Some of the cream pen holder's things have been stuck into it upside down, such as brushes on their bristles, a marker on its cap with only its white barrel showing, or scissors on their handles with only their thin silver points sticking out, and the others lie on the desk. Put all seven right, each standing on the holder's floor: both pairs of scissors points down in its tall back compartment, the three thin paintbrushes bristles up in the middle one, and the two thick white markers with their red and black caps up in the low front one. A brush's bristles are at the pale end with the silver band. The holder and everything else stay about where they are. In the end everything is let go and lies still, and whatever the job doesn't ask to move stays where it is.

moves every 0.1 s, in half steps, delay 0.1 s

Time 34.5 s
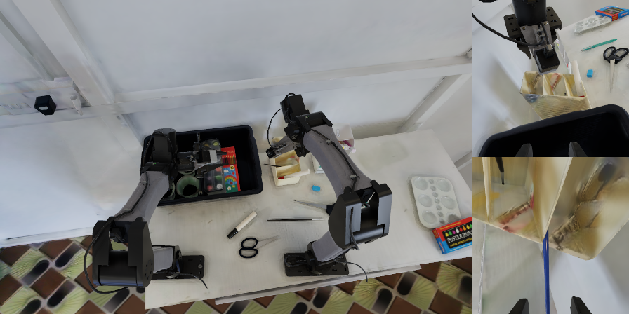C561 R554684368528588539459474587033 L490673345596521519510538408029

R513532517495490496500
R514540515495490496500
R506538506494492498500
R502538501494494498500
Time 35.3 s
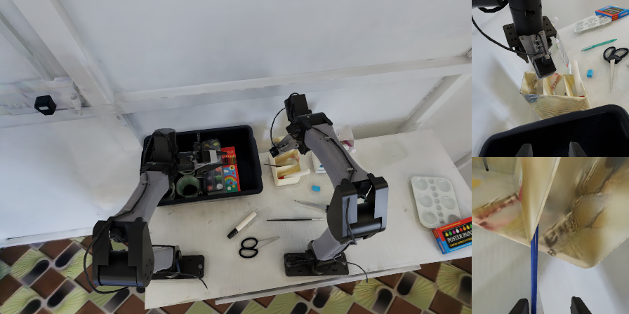C561 R557688373529586541454475585033 L490673345596521519510538408029

R501538496493498502500
R500538494493498502500
R497534491493498502500
R497528491493498502500
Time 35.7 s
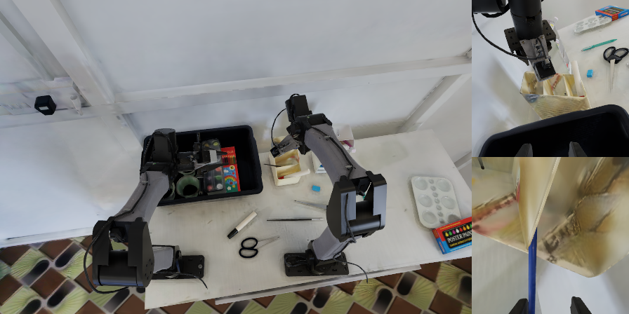C561 R558690374529586541454475585033 L490673345596521519510538408029

R496526488493498502500
R496526488493498502500
R496526486493498502500
R496526486493498502500
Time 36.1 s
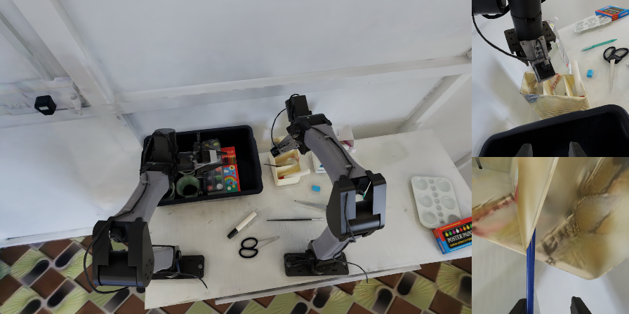C561 R558691375529586541454475585033 L490673345596521519510538408029

R496522488493498502500
R496512494
R495506496
R497502497
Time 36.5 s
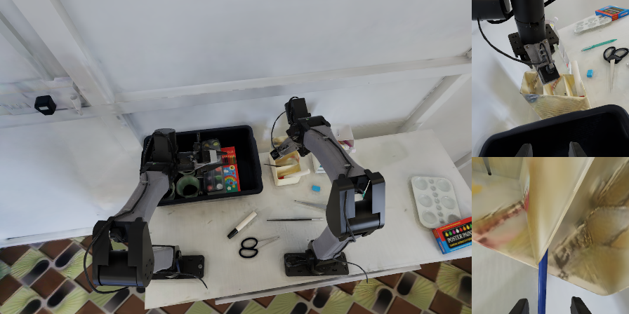C561 R558693373529587539454477586033 L490673345596521519510538408029

hold
hold
R498500499499500502466
R500500500500500500466
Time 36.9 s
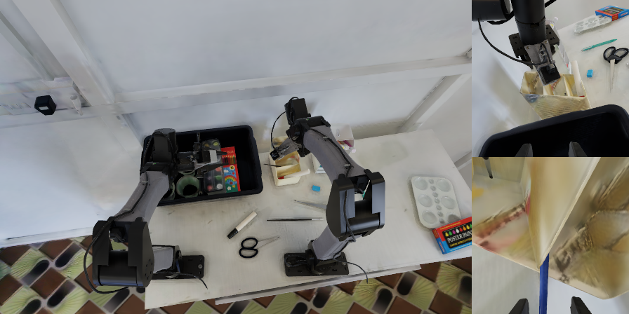C561 R558694373529588539454477586023 L490673345596521519510538408029

R500498500500500500487
hold
hold
hold
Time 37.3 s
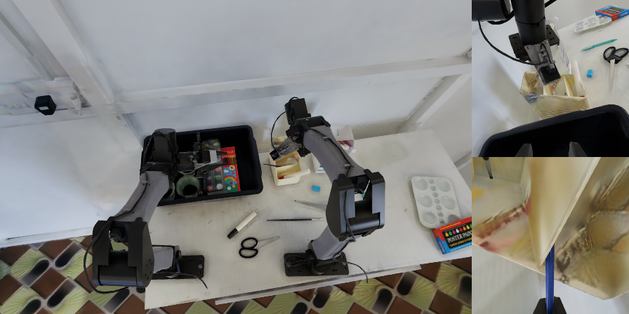C561 R558694373529588539454477586005 L490673345596521519510538408029

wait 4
R501492498
R503484497497500501496
R505470497496500501496
R506454502
R508436507496500501496
R513432506494500500496
R512432502492500499496
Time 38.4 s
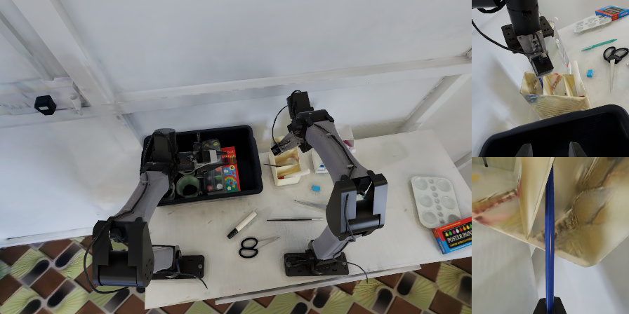C561 R558686375528587540454476585005 L490673345596521519510538408029

R512434496492500499496
R508436488490498499496
R507436485490498499496
R506436483492500497496
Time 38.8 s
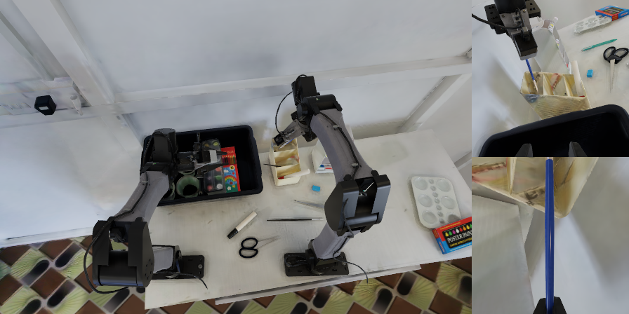C561 R559675377528587540454476585005 L490673345596521519510538408029

R504436480492500497496
R505436479492500499496
R504436480490500499496
R504458482490500499496
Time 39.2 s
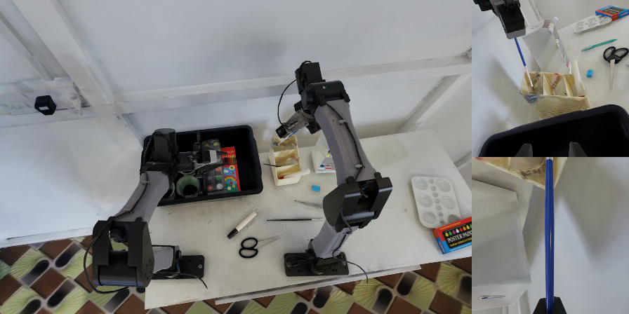C561 R559664377528587540454475585005 L490673345596521519510538408029

R504484480490500499496
R503502480490500499496
R503504486492500497496
R501502490
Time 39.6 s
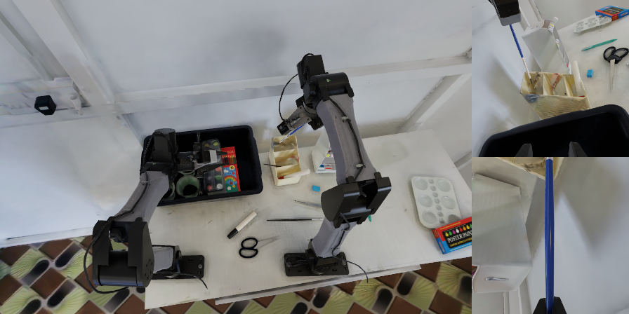C561 R560660376528588538454477586005 L490673345596521519510538408029

R501500492
R501500496
hold
hold
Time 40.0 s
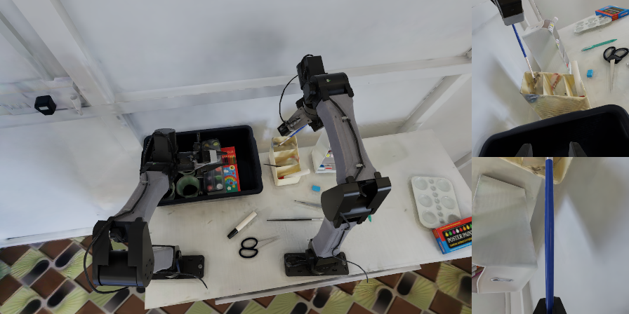C561 R560660374528589536453480586005 L490673345596521519510538408029

R499496502
R497494501
R498496499
hold
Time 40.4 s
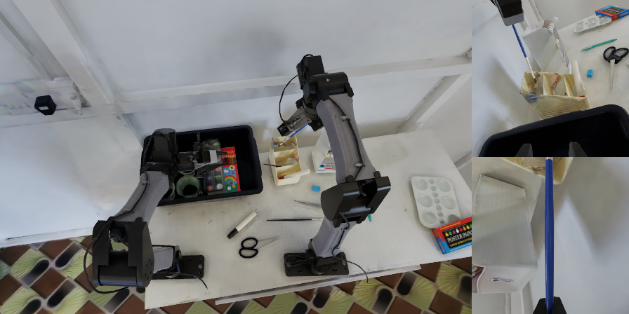C561 R560660375528589536453480586005 L490673345596521519510538408029

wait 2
R510498501502506507496
R520498503502510511496
R537496504506518521496
R549494504508526528496
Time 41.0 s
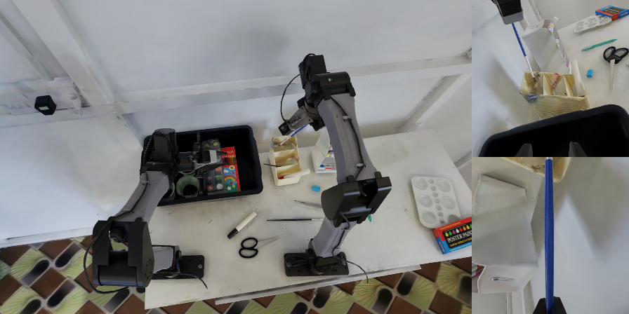C561 R561660375527589536455479587005 L490673345596521519510538408029

R556492504510532533496
R555488506513534538496
R554488508516534541496
R554488508517534544496
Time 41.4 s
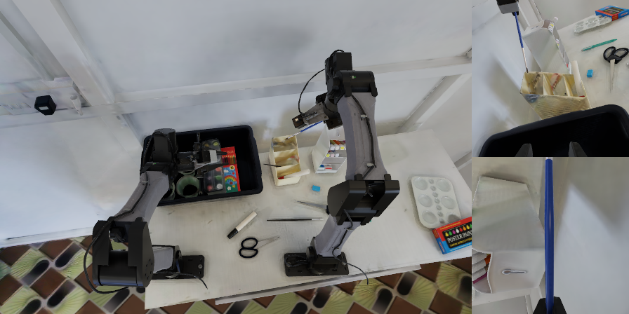C561 R572660374520592534474471592005 L490673345596521519510538408029

R552488507517534544496
R552484509519534544496
R551484513519534544496
R552488513519532544496
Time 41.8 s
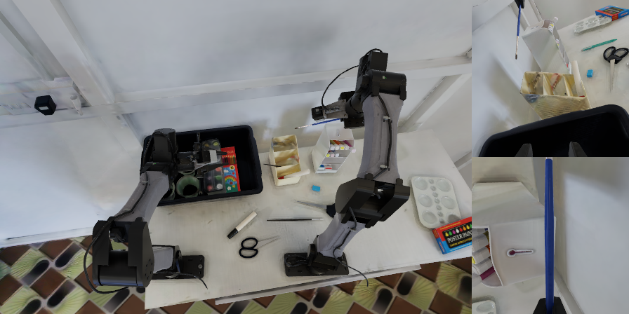C561 R584659373510593537497463593005 L490673345596521519510538408029

R554496514518532546496
R555500512516532547496
R557500513518532548496
R557500513518532548496
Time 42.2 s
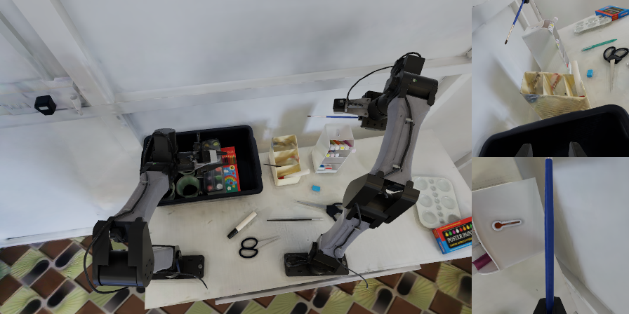C561 R595659373499591541522460589005 L490673345596521519510539408029

R556508508515530549496
R559510507513530549496
R558518498511530550496
R558524490509530549496
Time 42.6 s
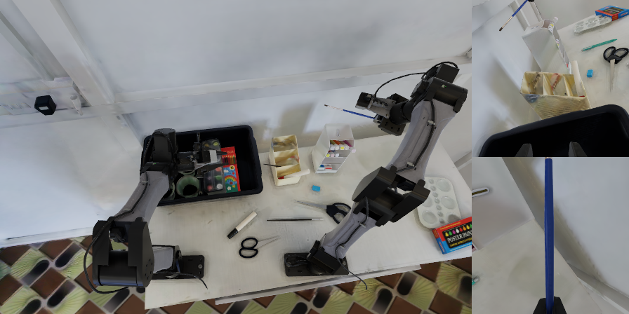C561 R608661372490587547545462581005 L490673345596521519510539408029

R551524473506528544496
R549522460503528541496
R531518464504520533496
R523528457499518529496
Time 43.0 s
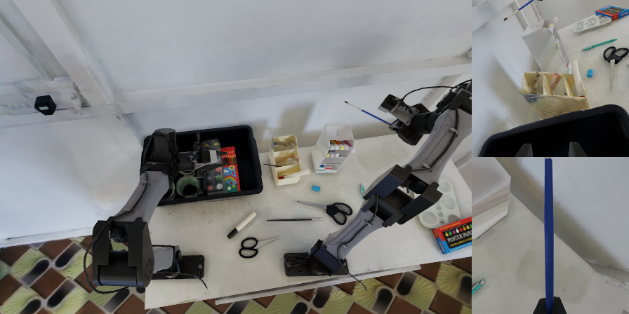C561 R620664367484584552563468571005 L490673345596521519510539408029

R521542450497518528496
R511534461496514524496
R513534462498514518496
R510534465499512515496
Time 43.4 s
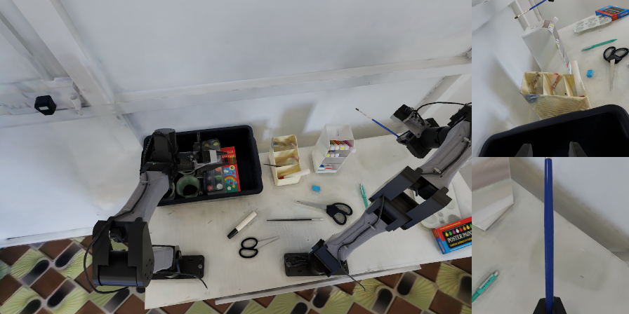C561 R625670359481584550572477566005 L490673345596521519510539408029

R510550465497512514496
R522548467499514510496
R523552476500514506496
R521562482501512504496
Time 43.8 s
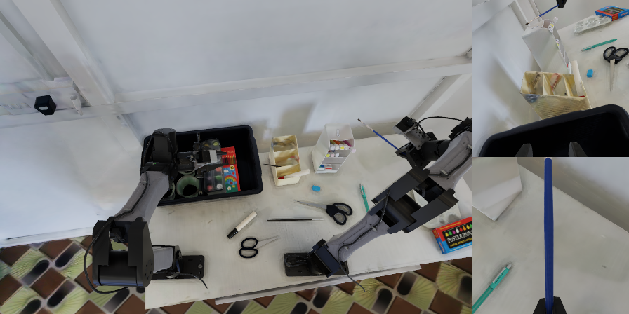C561 R627680353477585546577487562005 L490673345596521519510539408029

R516574484498512506496
R517578487498512506496
R518568489499512504496
R516578489496512505496
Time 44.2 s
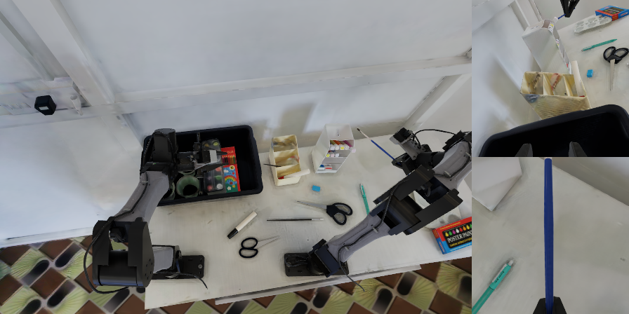C561 R629691350475586545580492559005 L490673345596521519510539408029

R513590487496512507496
R508602484493512508496
R505604485493512508496
R506592487494510506496
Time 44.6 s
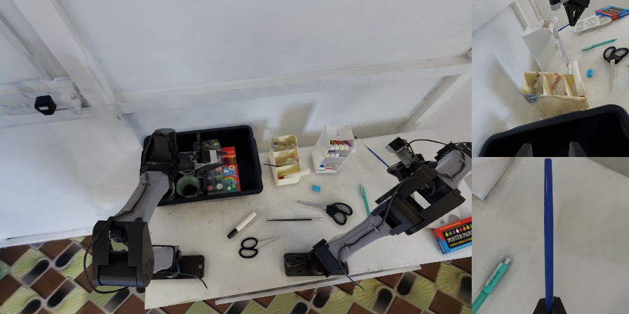C561 R629703348474586543582496556005 L490673345596521519510539408029

R506578489496510505496
R505568491497508503496
R501558490499508504496
R501548492499508504496
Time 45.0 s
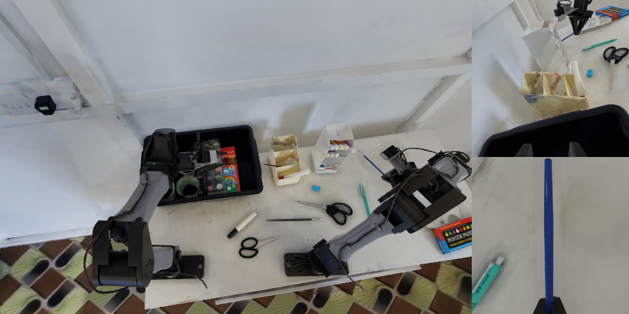C561 R630713347474587542584498555005 L490673345596521519510539408029

R499542491498506506496
R499540491498506506496
R497540491498506506496
R493540489498506506496
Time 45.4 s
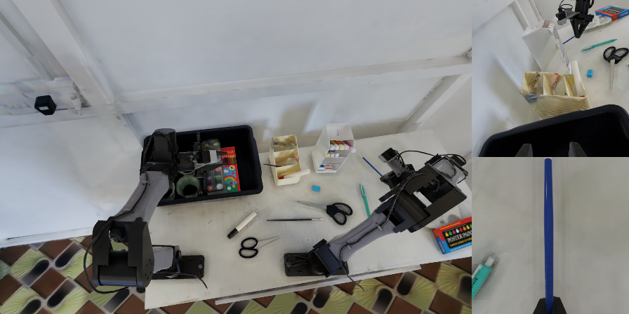C561 R630717347475587542584498554005 L490673345596521519510539408029

R493538489498504506496
R495538490498504506496
R495532490498504506496
R493528489497504508496
